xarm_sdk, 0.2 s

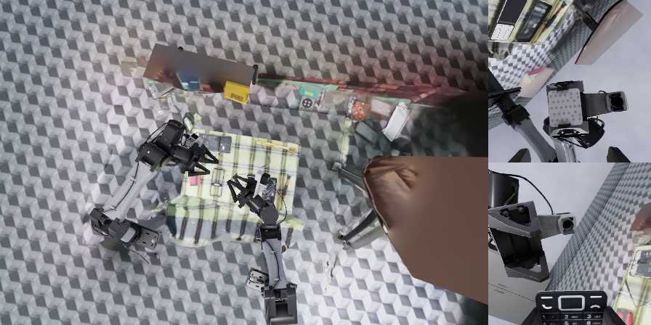R 363 -12 230, 41 91 -5, 49 -27 -83, 44. L 382 79 263, 1 -90 -45, 71 -31 63, 58. Camera 380 -46 1331, 5 2 -100, 35 -94 0
right.set_servo_cartesian([362.6, -12.2, 230.3, -93.6, -33.5, -22.4])
right.set_gripper_position(404)
left.set_servo_cartesian([381.8, 79.5, 263.1, 125.1, 39.3, 24.6])
left.set_gripper_position(539)

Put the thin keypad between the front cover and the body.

right.set_servo_cartesian([353.2, -14.4, 201.1, -111.3, -33.1, -11.9])
right.set_gripper_position(380)
left.set_servo_cartesian([359.4, 114.4, 252.0, 134.0, 30.9, 24.7])
left.set_gripper_position(599)
